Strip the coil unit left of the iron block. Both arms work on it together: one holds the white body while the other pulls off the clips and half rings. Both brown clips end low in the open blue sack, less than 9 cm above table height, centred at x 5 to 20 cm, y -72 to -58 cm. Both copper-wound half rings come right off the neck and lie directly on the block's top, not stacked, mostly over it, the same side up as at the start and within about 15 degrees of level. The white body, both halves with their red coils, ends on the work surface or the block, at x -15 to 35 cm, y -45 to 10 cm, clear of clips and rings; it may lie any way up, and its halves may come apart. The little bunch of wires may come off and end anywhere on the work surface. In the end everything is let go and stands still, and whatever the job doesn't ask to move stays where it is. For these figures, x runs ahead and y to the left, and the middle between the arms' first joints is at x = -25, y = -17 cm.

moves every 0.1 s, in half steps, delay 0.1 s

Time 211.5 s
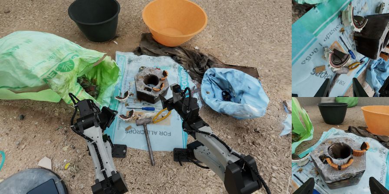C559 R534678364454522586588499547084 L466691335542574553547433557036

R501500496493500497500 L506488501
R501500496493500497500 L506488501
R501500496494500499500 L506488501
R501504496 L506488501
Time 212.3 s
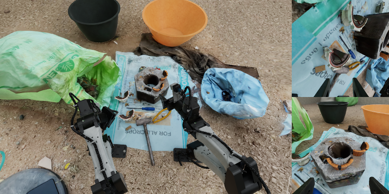C559 R534677364454523586588499547084 L466691335542574552547433557036

R500504498 L504488501
R500506498 L504488501
R500504498 L504488501
R500504498 L504490501
R500504498 L504494499
R500504498 L504496499
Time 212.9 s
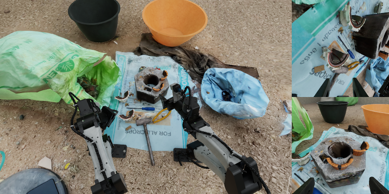C559 R534677364454524586588499547084 L466690335542573553547432556036

R500504498 L504496499
L504496497
L502496500
L502496500
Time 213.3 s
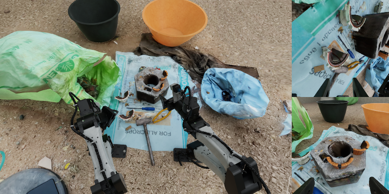C559 R534678363454525585588500547084 L466690335543573553547432556036

hold
hold
hold
hold
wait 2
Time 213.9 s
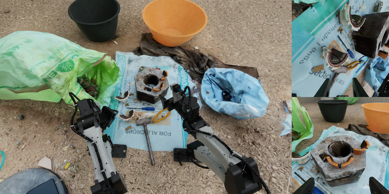C559 R534678363454525585588500547084 L466690335543573553547432556036

hold
hold
hold
hold
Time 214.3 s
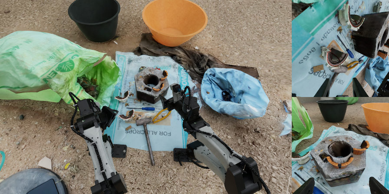C559 R534678363454525585588500547084 L466690335543573553547432556036

hold
hold
hold
hold
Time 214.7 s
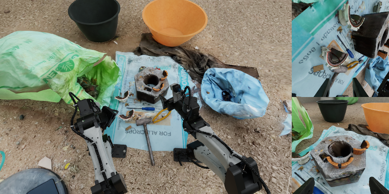C559 R534678363454525585588500547084 L466690335543573553547432556036

done
